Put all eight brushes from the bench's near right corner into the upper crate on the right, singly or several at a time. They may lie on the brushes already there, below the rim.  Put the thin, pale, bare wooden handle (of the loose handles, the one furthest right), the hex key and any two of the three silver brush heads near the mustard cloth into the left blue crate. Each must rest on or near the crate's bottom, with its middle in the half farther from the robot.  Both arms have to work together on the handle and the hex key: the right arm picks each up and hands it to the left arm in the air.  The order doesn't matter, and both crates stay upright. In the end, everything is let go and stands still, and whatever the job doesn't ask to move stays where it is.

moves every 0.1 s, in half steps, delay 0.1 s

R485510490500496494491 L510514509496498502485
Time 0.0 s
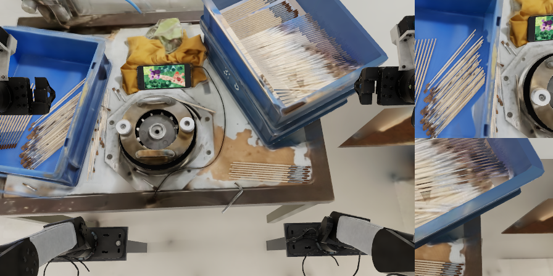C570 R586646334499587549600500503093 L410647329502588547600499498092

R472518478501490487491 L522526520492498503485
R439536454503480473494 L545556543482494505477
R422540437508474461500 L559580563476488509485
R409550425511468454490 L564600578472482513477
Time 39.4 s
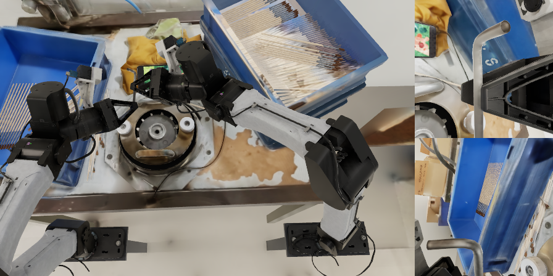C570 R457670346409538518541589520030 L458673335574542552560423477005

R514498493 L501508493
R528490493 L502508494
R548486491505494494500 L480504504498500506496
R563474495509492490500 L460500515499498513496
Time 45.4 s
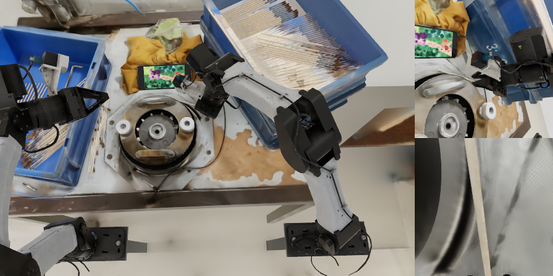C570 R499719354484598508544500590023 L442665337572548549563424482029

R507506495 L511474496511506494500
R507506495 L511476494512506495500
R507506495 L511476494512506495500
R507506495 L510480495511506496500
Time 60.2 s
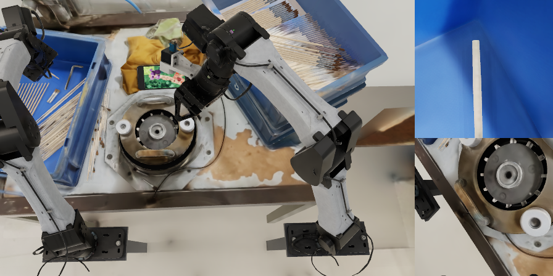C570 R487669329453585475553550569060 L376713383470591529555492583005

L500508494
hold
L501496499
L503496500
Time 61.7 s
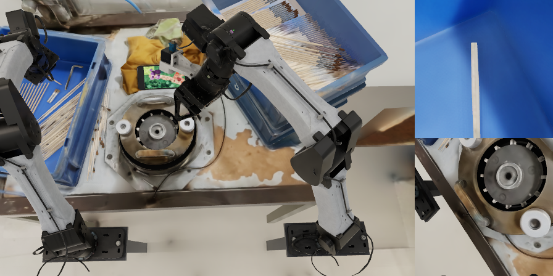C570 R487669330453585476553550569060 L375714382468591526554494584019

L501496501
L501496501
L501482501500502500514
L501468501501500501514
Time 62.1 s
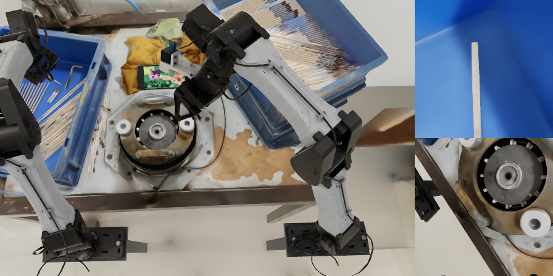C570 R487669330453585476553550569060 L375714381468591526554495584026

L510448495501498508521
L518434492501494517514
L523414480501492520521
L520402472503490521514
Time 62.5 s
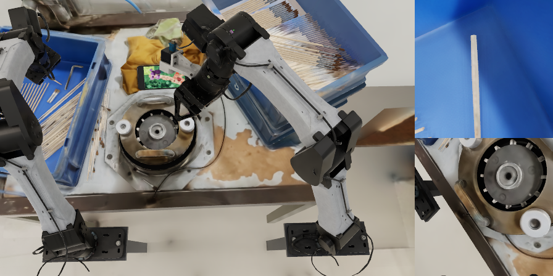C570 R487669330453585476553550569060 L379709381465590524555499583053

L500384457503492508508
L484378446503494497500
L480384445501498490500
L478390449503500487500
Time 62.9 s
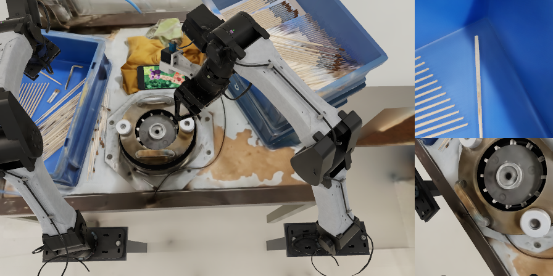C570 R487669330453585476553550569060 L380690375463589527554497584060

L489420458501502487500
L501448466499504489500
L506474478498504490500
L503488484498502493500
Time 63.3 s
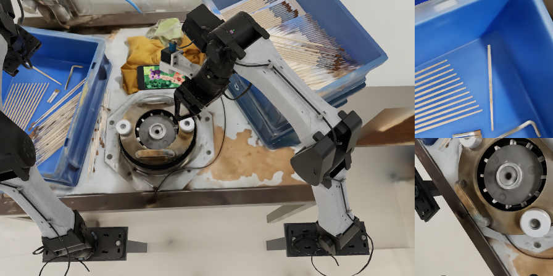C570 R487669330453585476553550569060 L379682371467590527555495583060

L499488492
L496486496
L493484499
L493484499
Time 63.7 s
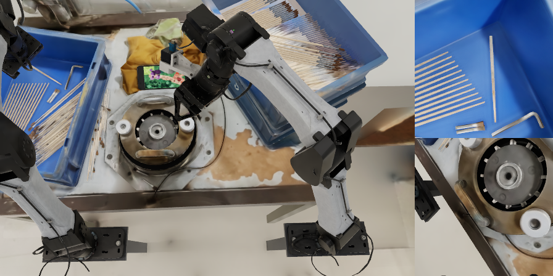C570 R487669330453585476553550569060 L380683370469591526555496583060

L493484499
L496488499
L499490501
L500494503
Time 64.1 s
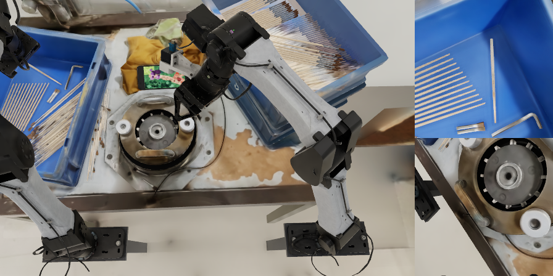C570 R487669330453585476553550569060 L379681370469591527555494584060

hold
hold
hold
hold
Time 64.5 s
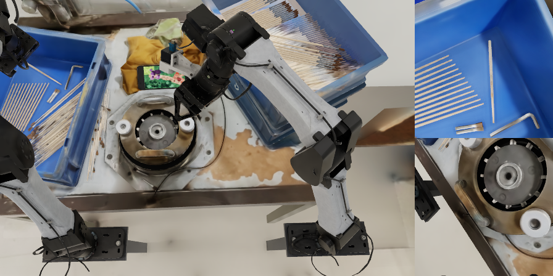C570 R487669330453585476553550569060 L379680370469591528555493583060

hold
hold
hold
hold
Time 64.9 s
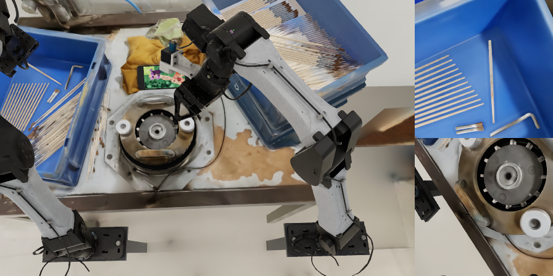C570 R487669330453585476553550569060 L379680370469591528555493583060

hold
hold
hold
hold
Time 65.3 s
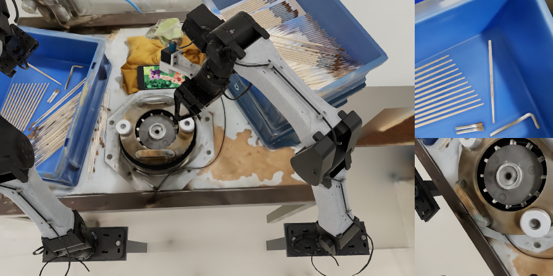C570 R487669330453585476553550569060 L379680370469591528555493583060

hold
hold
hold
hold
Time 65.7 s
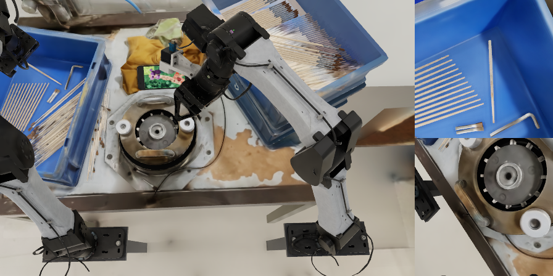C570 R487669330453585476553550569060 L379680370469591528555493583060

done
